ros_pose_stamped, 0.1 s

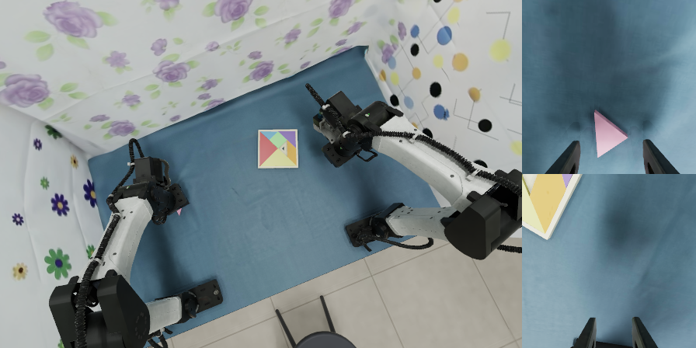R 241 -246 103, -1 -1 -100, 26 -97 0, 30. L 289 255 26, 1 0 -100, 18 -98 0, 53. Camera 141 25 807, 18 -7 -98, -36 -93 0
right_pose: {position: {x: 0.2408, y: -0.2463, z: 0.1026}, orientation: {x: 0.991, y: 0.132, z: -0.006, w: 0.003}}
right_gripper: {position: 0.0304}
left_pose: {position: {x: 0.2889, y: 0.2549, z: 0.0263}, orientation: {x: -0.996, y: -0.092, z: -0.004, w: 0.002}}
left_gripper: {position: 0.0531}

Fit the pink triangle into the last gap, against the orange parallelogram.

right_pose: {position: {x: 0.2408, y: -0.2461, z: 0.1026}, orientation: {x: 0.991, y: 0.131, z: -0.005, w: 0.003}}
right_gripper: {position: 0.0299}
left_pose: {position: {x: 0.2866, y: 0.2538, z: 0.0133}, orientation: {x: -0.996, y: -0.086, z: 0.009, w: 0.003}}
left_gripper: {position: 0.0542}
